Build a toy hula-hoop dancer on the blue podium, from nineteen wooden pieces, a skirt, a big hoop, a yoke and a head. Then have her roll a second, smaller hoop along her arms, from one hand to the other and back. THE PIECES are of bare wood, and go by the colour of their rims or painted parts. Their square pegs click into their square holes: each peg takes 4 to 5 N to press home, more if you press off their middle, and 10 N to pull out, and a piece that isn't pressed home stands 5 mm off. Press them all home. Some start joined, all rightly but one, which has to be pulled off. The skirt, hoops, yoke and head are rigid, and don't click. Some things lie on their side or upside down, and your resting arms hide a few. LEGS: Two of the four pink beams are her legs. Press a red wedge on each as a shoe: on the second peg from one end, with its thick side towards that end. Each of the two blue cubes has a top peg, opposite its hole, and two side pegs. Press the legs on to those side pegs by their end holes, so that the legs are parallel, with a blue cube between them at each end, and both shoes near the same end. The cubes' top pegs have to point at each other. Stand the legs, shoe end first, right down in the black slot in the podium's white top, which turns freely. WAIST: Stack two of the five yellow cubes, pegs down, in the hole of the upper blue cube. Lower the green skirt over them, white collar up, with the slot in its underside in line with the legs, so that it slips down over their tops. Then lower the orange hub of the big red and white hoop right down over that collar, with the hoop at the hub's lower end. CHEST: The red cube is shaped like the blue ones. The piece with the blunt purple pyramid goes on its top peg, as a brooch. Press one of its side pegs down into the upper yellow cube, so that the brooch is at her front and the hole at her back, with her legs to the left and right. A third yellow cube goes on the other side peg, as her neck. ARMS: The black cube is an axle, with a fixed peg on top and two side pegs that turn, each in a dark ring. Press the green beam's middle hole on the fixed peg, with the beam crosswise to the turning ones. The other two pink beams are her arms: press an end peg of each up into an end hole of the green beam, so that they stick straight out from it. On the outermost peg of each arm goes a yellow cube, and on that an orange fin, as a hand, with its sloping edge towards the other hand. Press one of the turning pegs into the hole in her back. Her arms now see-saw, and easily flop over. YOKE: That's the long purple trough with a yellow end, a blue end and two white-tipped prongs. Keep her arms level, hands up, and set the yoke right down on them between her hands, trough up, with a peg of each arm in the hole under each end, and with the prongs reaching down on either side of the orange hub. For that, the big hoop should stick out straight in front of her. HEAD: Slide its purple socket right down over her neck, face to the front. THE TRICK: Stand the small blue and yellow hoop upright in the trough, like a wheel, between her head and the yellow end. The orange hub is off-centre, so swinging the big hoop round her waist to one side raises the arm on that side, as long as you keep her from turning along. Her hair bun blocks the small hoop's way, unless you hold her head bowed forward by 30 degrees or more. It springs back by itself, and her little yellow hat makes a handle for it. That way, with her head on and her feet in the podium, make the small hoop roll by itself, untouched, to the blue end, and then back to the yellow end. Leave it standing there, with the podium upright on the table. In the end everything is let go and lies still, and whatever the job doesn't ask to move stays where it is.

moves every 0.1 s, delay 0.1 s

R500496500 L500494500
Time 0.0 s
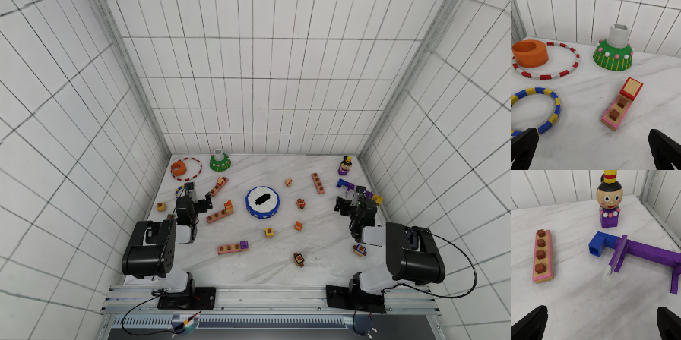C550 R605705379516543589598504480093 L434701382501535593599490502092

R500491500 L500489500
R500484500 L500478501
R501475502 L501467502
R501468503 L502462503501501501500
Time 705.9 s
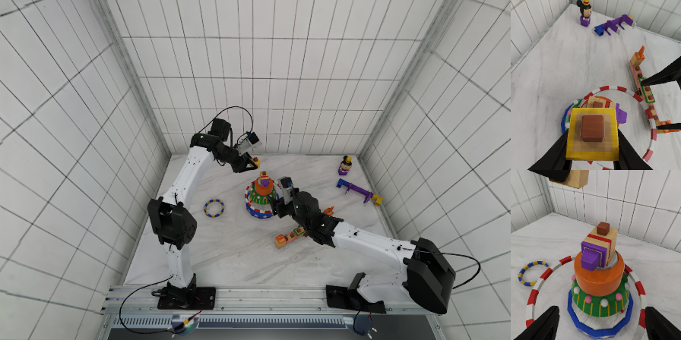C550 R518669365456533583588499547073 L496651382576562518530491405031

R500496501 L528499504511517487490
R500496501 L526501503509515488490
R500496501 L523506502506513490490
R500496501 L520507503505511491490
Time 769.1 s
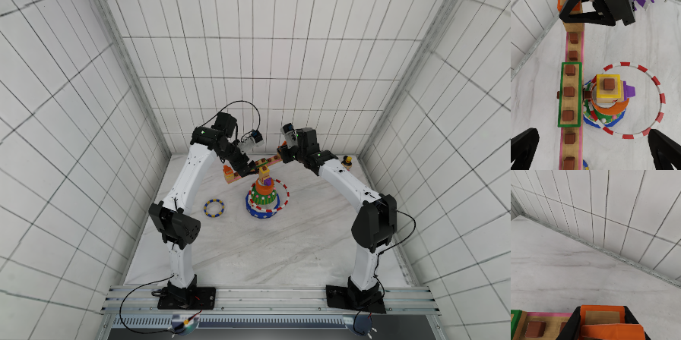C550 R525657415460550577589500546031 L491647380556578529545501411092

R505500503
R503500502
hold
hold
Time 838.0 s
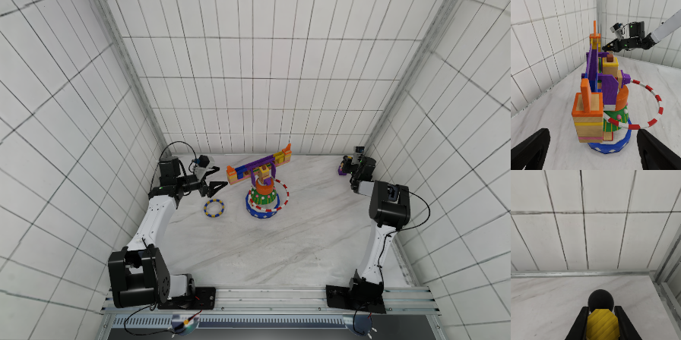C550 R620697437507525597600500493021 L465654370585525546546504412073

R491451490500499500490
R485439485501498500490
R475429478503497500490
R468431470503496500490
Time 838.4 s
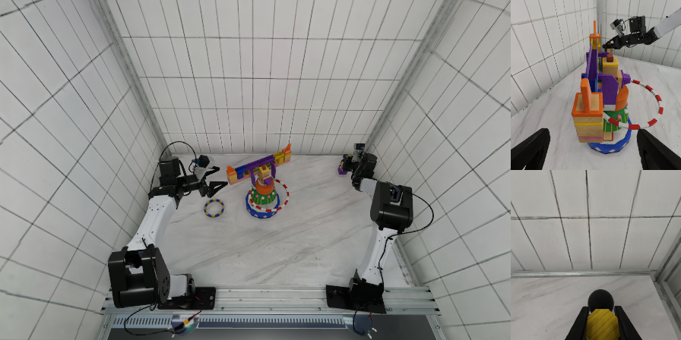C550 R617689435506528596600501494021 L465654370585525546546504412073

R461440465502495500490
R458449464500495501490
R457453464499495501490
R457454463499495501490
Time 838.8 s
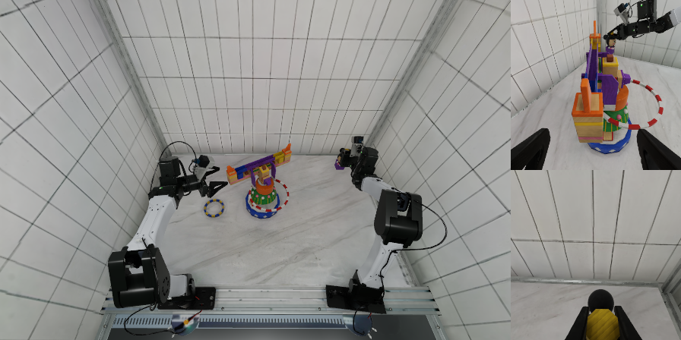C550 R604673427500526597600500500021 L465654370585525546546504412073

R458454463499495501490
R459454462500495501490
R458456463499495502490
R458459462499495502490
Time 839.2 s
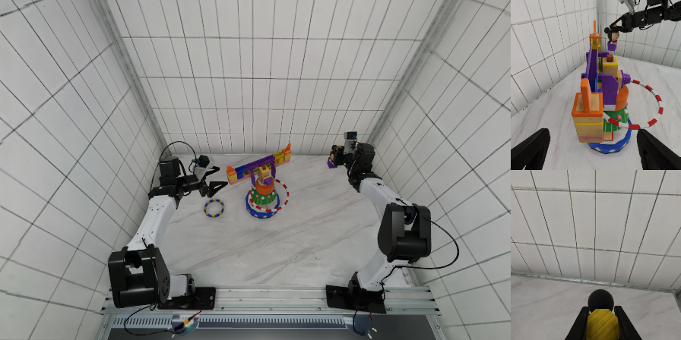C550 R588659418493525597600499508021 L465654370585525546546504412073

R457460463498495502490
R458460464498495502490
R458458465499496502490
R458453466500496502490
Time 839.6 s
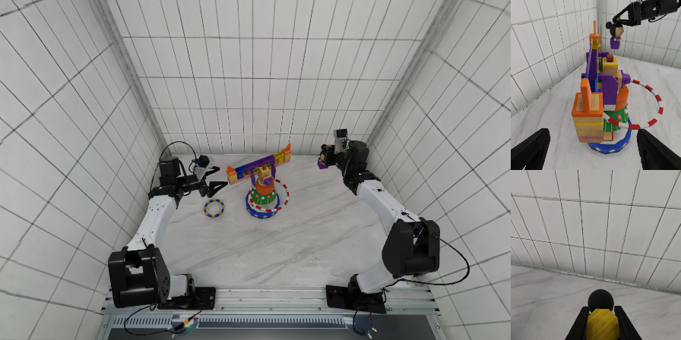C550 R572650410484528595599499516021 L465654370585525546546504412073

R463452468501496502490
R468455471502497503490
R475461474501498503490
R475465476501498502490
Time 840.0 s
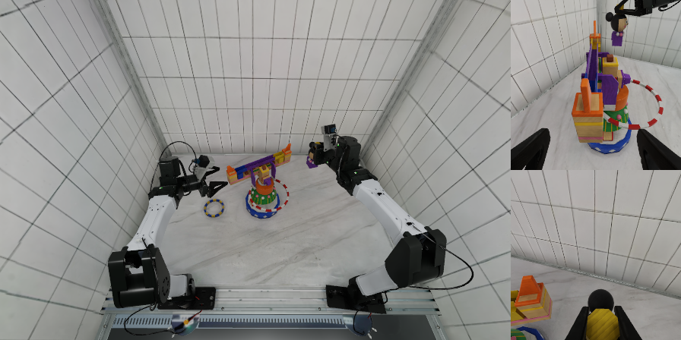C550 R557641403477528593597499524021 L465654370585525546546504412073

R474464476501498502490
R474463476502498503490
R473463477502498503490
R473465478502498503490
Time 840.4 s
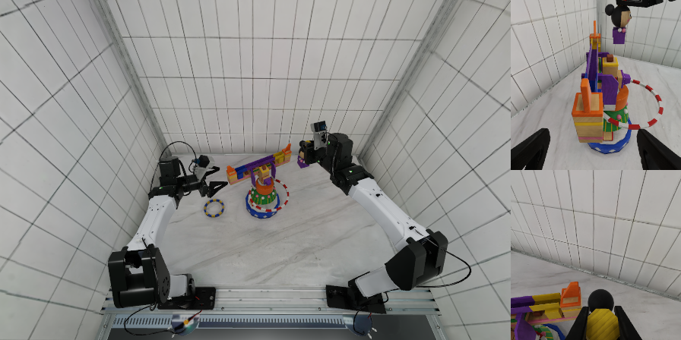C550 R545634398472528592595498530021 L465654370585525546546504412073

R474468480501498503490
R472472482500498503490
R471478485499498502490
R473483487498498501490
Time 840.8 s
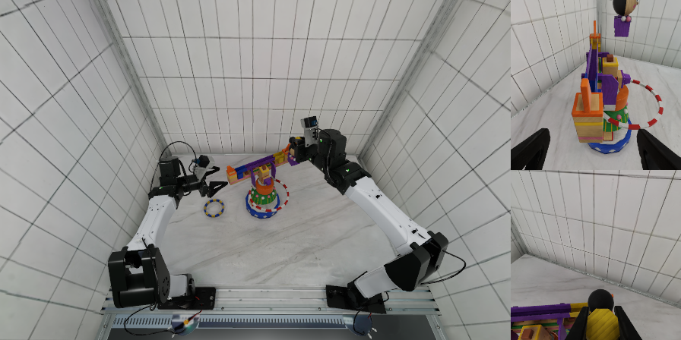C550 R533625393466525591594499535021 L465654370585525546546504412073

R471485488499498501490
R470484488499498502490
R472483489500498502490
R473485491500499502490
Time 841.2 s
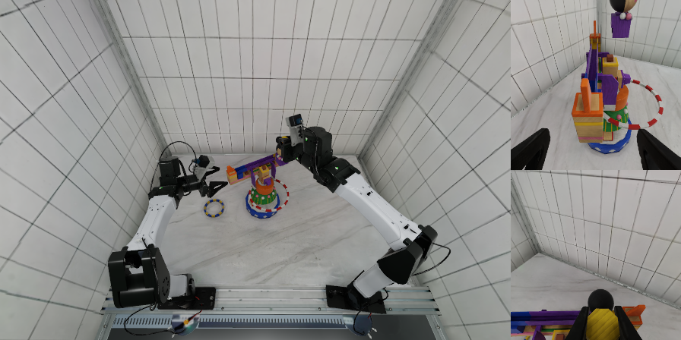C550 R520622390461526588591498541021 L465654370585525546546504412073

R479488493500500502490
R483490495499500502490
R488492495
R492492497500501503490
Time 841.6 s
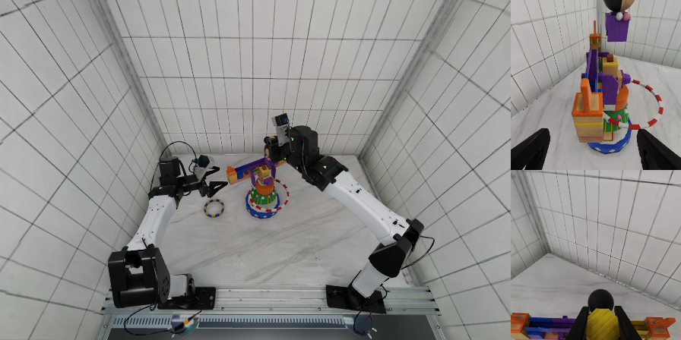C550 R510621389458527587590498544021 L465654370585525546546504412073

R495493497500501503490
R496493497501501503490
R496491498501501504490
R496490498501501504490
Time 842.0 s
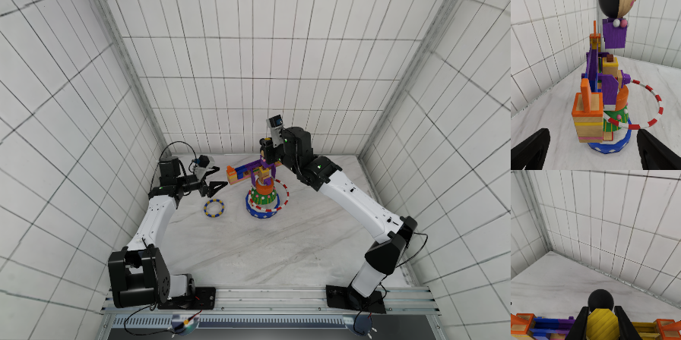C550 R507623388458528586590498544021 L465654370585525546546504412073

R497490498502501504490
R498490499502501505490
R501488499502501505490
R502488499502501505490
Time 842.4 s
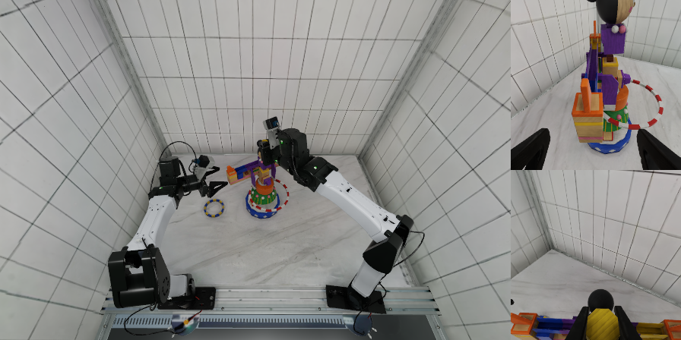C550 R504624388457529586589498545021 L465654370585525546546504412073

R503489499502501504490
R503490499502501504490
R503490499502501504490
R503491499501501504490
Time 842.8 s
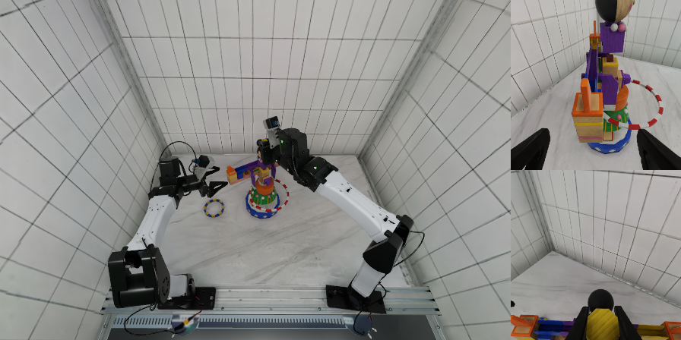C550 R504624388457528586589498545021 L465654370585525546546504412073

R503492499501501503490
R503492499501501503490
R503492499501501503490
R503492498501501503490
R503492498501501503490
R503491498501501503490
R503492498501501503490
R503492498501501503490
R504492499501501503490
R505497500501502503490
R507502501501502503490
R508506501501503503490
R510502500501503504490
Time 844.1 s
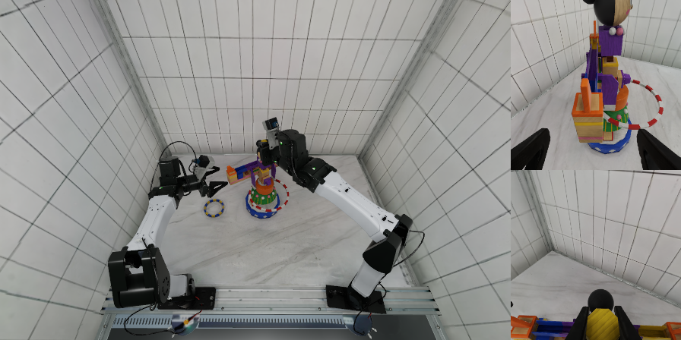C550 R503627389458529586589498545021 L465654370585525546546504412073

R510493499503502505490
R510486498504502506490
R509483496504502506490
R509487495503501506490
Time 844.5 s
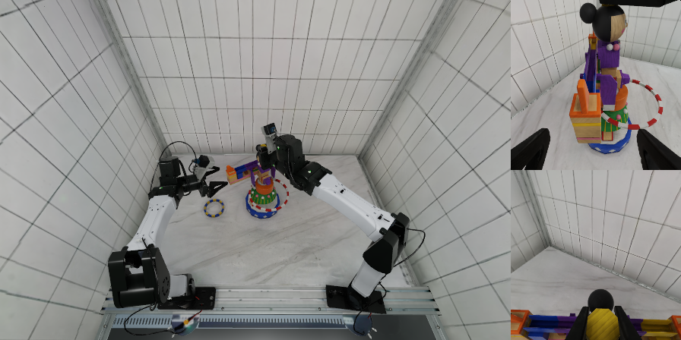C550 R503631390459530586590497544021 L465654370585525546546504412073

R510490495502501505490
R510490495502501505490
R509487495502501505490
R509481495503501506490
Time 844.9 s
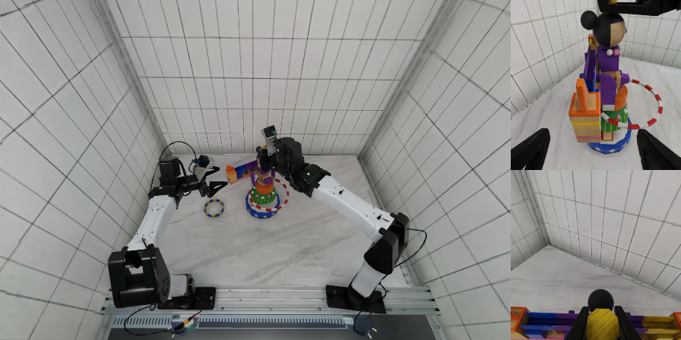C550 R503634390459530586590497544021 L465654370585525546547504412073

R509479495503501506490
R509479495503501506490
R510479495503501506490
R510479495503501506490
R510479495503501506490
R509479495503501506490
R509479495503501506490
R508479495503501506490
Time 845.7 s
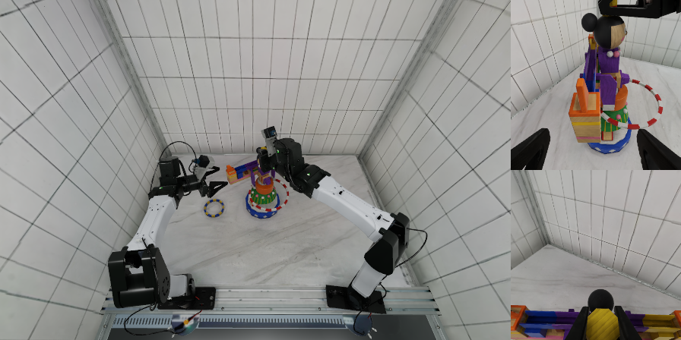C550 R504634389459530586590498544021 L465654370585525546547504412073

R507481496503500505490
R507482496503500505490
R506482496503500505490
R506483496503500505490
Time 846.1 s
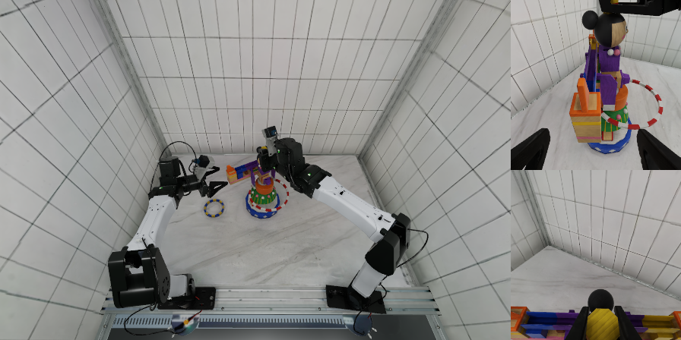C550 R504634389459530586590498543021 L465654370585525546547504412073

R506483496503500505490
R506482496503500504490
R506483496502500504490
R506483496502500504490
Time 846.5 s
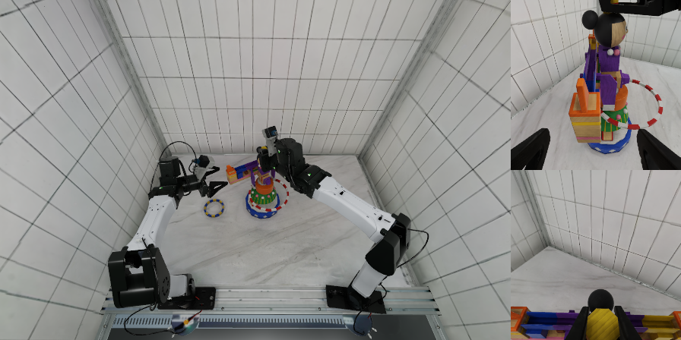C550 R504634389459529586590498543022 L465654370585525546547504412073

R506483496502500504490
R506483496502500504490
R506483496502500504490
R506484496502500504490
R505487497502500503490
R503492499
R501498501
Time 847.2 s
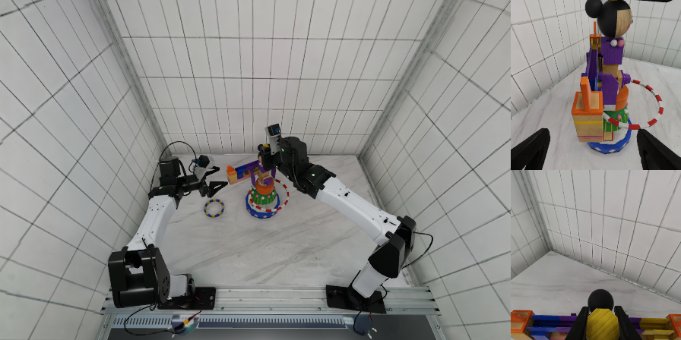C550 R505630388458526587590500543022 L465654370585525546547504412073

R500501502
R500501502
R500501502
R500501502
R500501502
R500501502
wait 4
R498502501
R498503500
R498504501
